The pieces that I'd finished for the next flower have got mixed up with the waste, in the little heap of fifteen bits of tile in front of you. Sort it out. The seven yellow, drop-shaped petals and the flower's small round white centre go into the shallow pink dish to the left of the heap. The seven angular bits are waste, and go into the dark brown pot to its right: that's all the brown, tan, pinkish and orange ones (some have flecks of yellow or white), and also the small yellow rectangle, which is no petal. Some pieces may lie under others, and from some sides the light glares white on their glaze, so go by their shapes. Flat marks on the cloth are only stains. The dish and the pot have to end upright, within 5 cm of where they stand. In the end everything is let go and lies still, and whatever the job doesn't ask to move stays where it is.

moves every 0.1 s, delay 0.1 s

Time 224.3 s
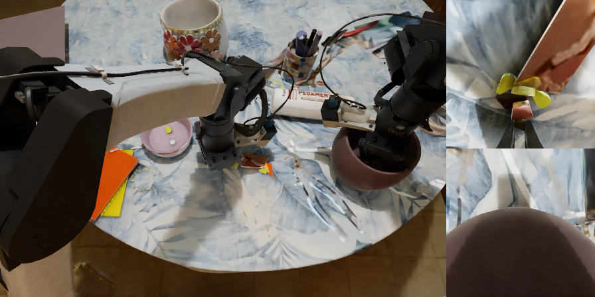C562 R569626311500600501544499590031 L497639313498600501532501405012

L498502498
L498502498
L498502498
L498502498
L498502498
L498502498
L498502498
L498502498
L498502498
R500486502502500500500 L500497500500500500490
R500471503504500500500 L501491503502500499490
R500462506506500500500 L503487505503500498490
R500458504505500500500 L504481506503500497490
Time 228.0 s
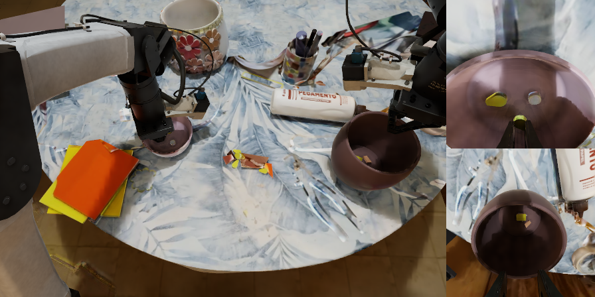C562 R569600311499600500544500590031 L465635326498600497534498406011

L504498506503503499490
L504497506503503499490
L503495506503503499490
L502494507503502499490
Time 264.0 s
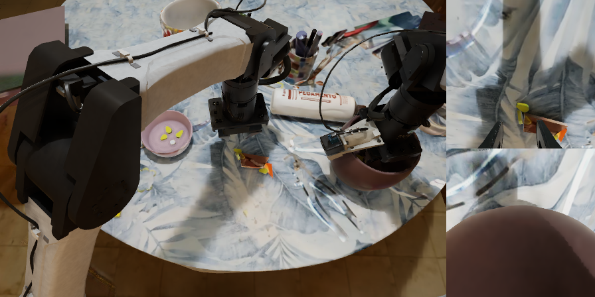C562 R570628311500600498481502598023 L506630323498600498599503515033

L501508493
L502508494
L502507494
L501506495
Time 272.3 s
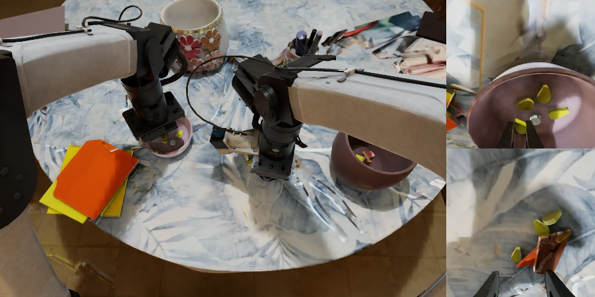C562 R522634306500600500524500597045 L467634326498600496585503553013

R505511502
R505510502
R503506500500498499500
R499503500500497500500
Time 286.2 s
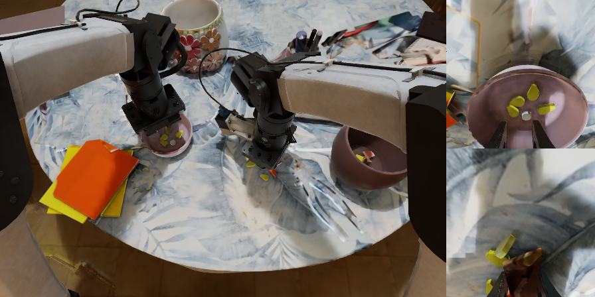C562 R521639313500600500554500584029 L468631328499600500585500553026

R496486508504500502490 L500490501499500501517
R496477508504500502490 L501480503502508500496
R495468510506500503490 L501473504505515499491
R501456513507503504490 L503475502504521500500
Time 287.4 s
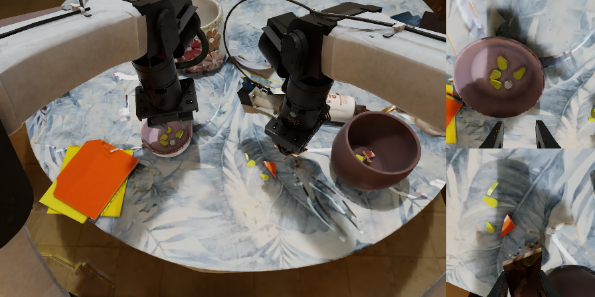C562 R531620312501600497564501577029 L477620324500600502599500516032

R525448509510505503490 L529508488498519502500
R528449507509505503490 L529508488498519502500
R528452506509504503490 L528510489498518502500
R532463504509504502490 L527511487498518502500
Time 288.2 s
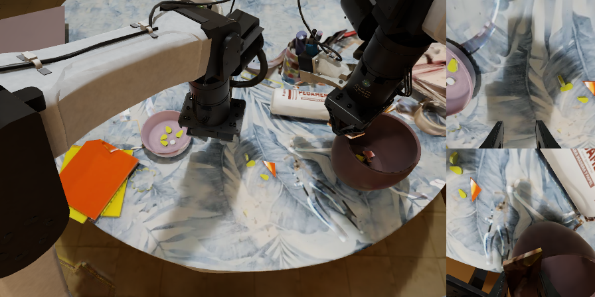C562 R551605312500600500575500566029 L497621316500600502598501479032

R540488495504502500490 L527510487498519502500
R537497496505502500490 L529510487498520502500
R534506498506502500490 L531510487499520502500
R528508499506501499490 L527510488499518502500
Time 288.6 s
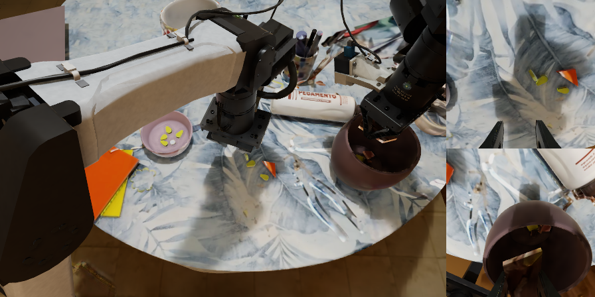C562 R564607311500600499580501560029 L507621312500600502592501461032

R517515498503501500490 L524512488499517503500
R508520499503501500490 L521513490499516503500
R504524499501502500490 L520513490499516502500
R503523498500503500490 L518513491498514502500
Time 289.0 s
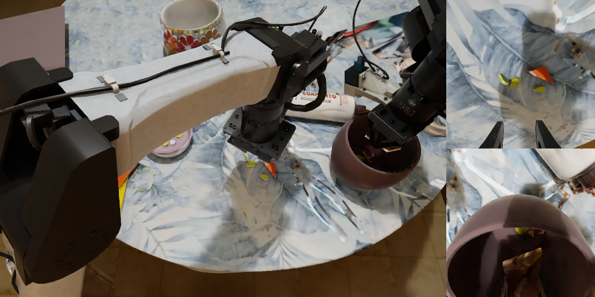C562 R569616311500600500581500558029 L516622309501600502585501447032

R503514499 L511511494499510502500
R503512499500504500490 L507517495499511503500
R503510501502504500490 L504521494498512503500
R503511501501505500490 L503525493498513504500
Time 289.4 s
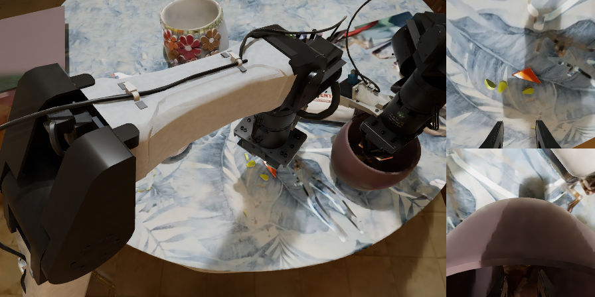C562 R569622310500600499582501557029 L519623307500600502579501439032

R503509499501504500490 L503526493498512504500
R503507500501504500490 L501525493498510504500
R503505500501504500490 L498526492497509505500
R503503501501503500490 L496524492497507505500
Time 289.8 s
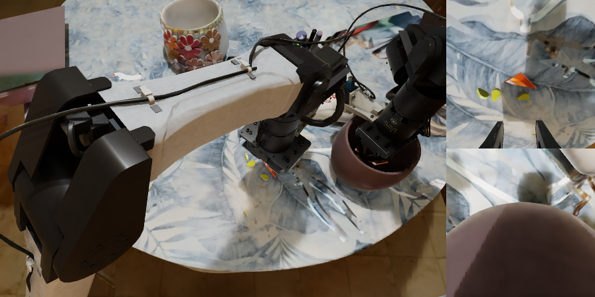C562 R569626310500600498584501555029 L521625306501600502573501432032

R501502502 L496523493497506505500
R499501502502500500490 L496523494497504504500
R497501502 L496522494497503504500
R498500501 L495521494497503504500
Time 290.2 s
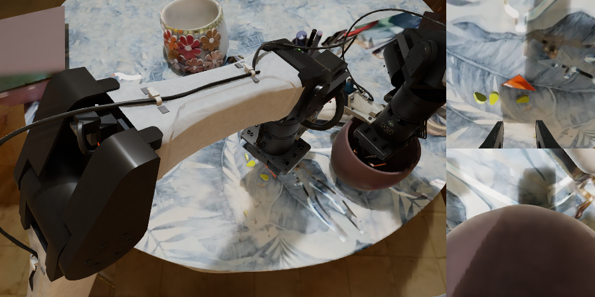C562 R569628310500600498584501554029 L521627306500600502571501429032

R499499502 L495520494498503504500
R499498502 L495519494498503504500
R499497502 L495518494498502504500
R499497502 L495517494498502504500
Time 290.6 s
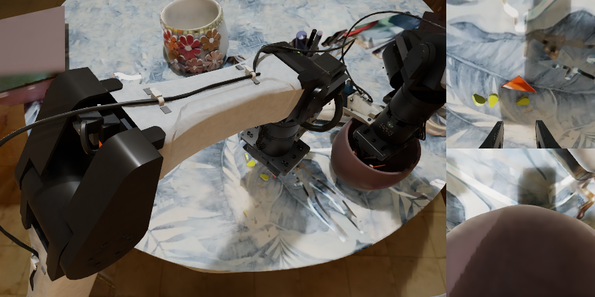C562 R569629310500600497585501553029 L521628306500600502570501429032

R499497502 L496515495498502504500
R499497501 L498509497498502502500
R499497501 L499504499
R500496501
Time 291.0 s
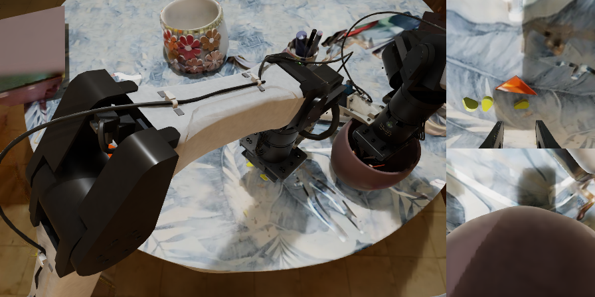C562 R569629310500600498585501553029 L520632304497600499569502428032

R500496501
R500496501
R500496501
R500497501
R500497501
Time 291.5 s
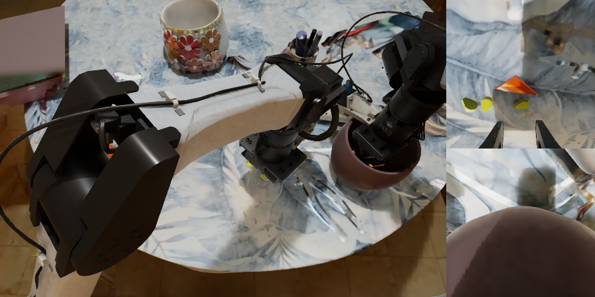C562 R569628310500600498585501553029 L520632304497600499569502427032

hold
hold
hold
L501504500
L501508500
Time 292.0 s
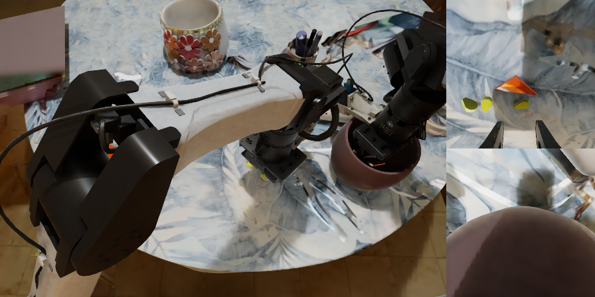C562 R569628310500600499585500553029 L520632304497600499569502427032

L500511500
L500512499
L500512499
L499512498
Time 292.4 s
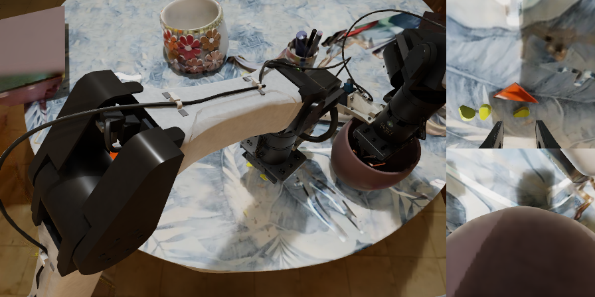C562 R569628310500600499585500553029 L521635305498600500569502427032

L499511498
L499509498
L499508499
L499506499
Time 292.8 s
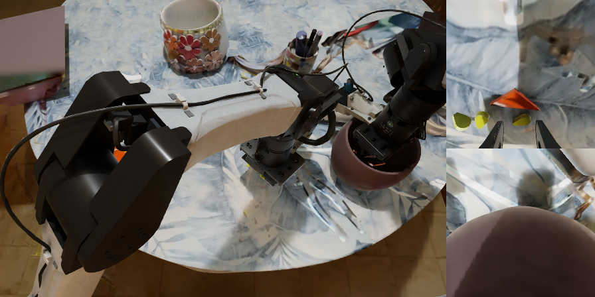C562 R569628310500600499585500553029 L521637305498600500569502427032

L499505498
L499504498
L499504499
L500503499
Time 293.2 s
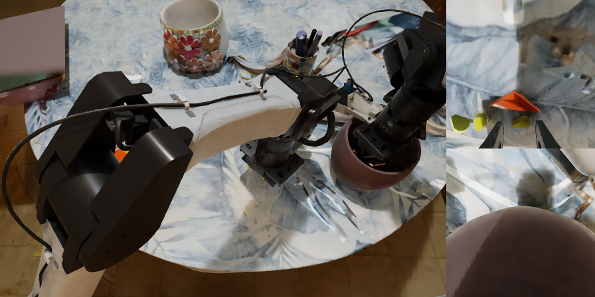C562 R569628310500600499585501553029 L521638305498600500569502427032

L500503499
L500502499
hold
hold
hold
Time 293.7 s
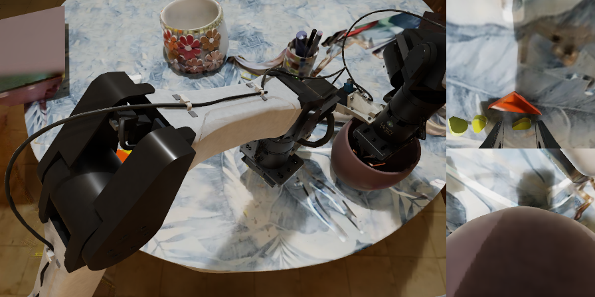C562 R569628310500600499585501553029 L520639304497600499569502427032

R500497502501500500490 L500502500
R500494503502500499490 L500503500
R500494503502500499514 L500503500501500501468
R500495502502500500514 L500502499500500501468
R501498502501500500512 L500502499500500501485
R501499502 L500502498500499500485
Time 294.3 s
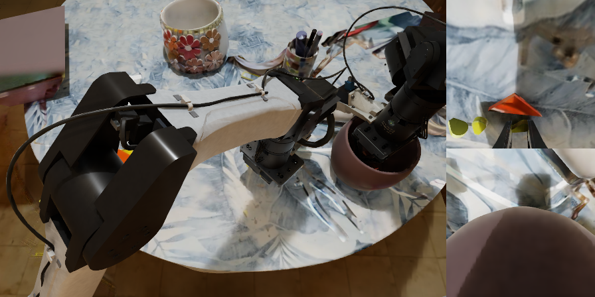C562 R569627311500600501584499554041 L521639305497600500569502427016

L500502498500499500485
L500502498
R501485504502500499500 L502495500501500499490
R501470506504500499500 L505487502502500497490
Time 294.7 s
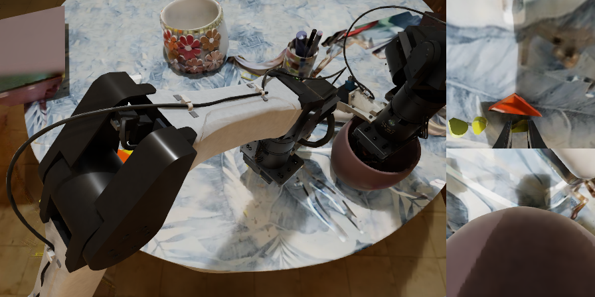C562 R569626311500600501584500554041 L521639305497600500569502427016

R501467509506500499500 L506485503503500497490
R501465509506500499500 L506476504503500496490
R501468504503500499500 L507467504504500495490
R501468502502500499492 L498456512504499495490
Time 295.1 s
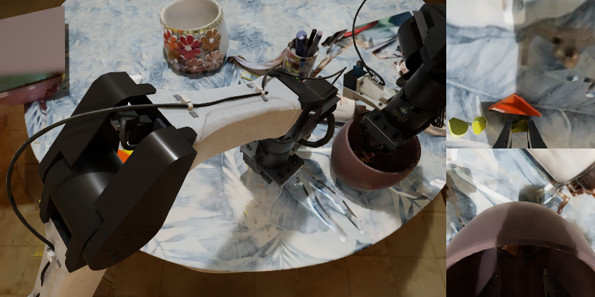C562 R569617312500600504584498553041 L520639305497600500569502427016

R501467503503500499492 L489446520505498494490
R498467503503500499495 L479450524505498494490
R495469503 L469460527505499495490
R495477504 L473471520504500496490
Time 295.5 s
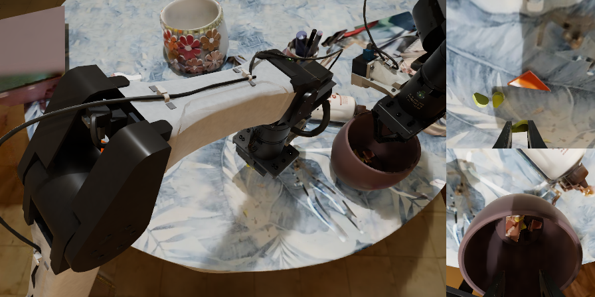C562 R568607311500600504584498554034 L516631307496600499570502429016

R483482504 L469477516503502498490
R471483502501501500500 L466479517502503498490
R475487502 L472478515503502498490
R474496503500503500500 L472477516503502497490
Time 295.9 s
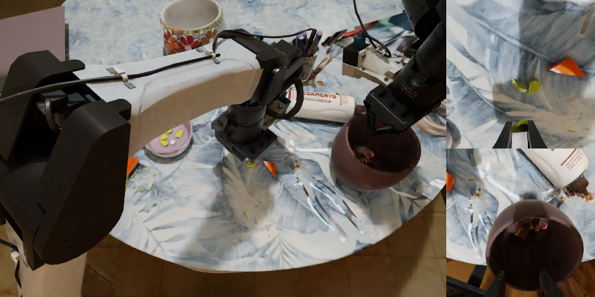C562 R562602311500600505583497556034 L507629313497600499571502430016

R470506503497503500500 L472477515503502497490
R468509502496502500500 L473477514503502498490
R467514503496503499500 L469477517504502498490
R465518502496504499500 L468477517504503498490
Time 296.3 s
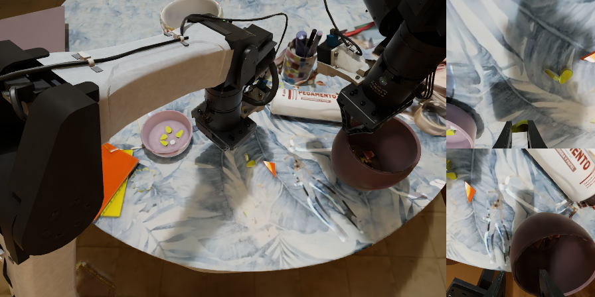C562 R552602311499600504583498556034 L499627317497600499571502430016

R469517501497503499500 L471478515504503498490
R472524501498504499500 L470477517504502498490
R474532500497504499500 L469476519505502498490
R479536495494503498500 L472475519505502497490
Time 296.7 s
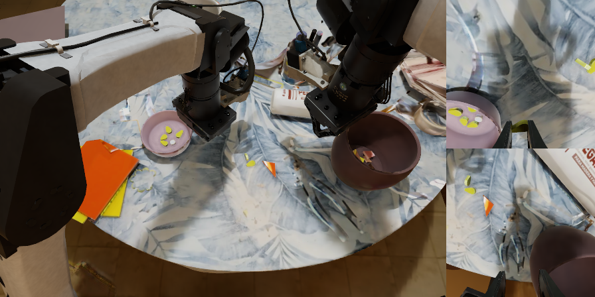C562 R541605312499600505583498556034 L490626322497600499571501430016

R479541493493503497500 L471479521505502497490
R478543494495503498500 L470484523504503498490
R481538494495502498500 L474485522504503499490
R484539492494502497500 L474493520503503499490
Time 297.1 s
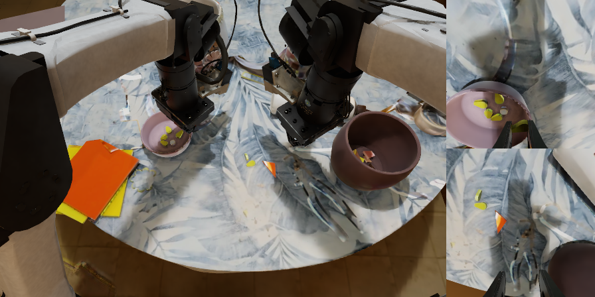C562 R532614312498600505583499555034 L480625327497600499572501430016

R485538494495503497500 L476502516502503499490
R485538494495502497500 L475509513
R491531493495502497500 L480509509
R496529494496502497500 L487512503
